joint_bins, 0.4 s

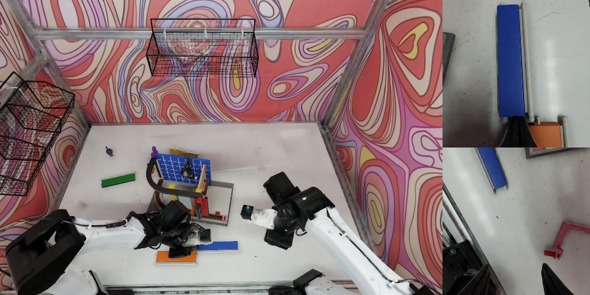R joints 27 61 53 -74 -4 -43, 154 -215 141, 11 14 -98, 94 -35 5, 53. L joints -50 90 35 -9 22 38, 155 25 14, -1 -55 -84, -100 2 -1, 0. Camera -120 -59 872, 64 -1 -77, -1 -100 0

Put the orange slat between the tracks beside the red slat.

128 128 128 128 128 128 162 127 129 128 129 128 127 0
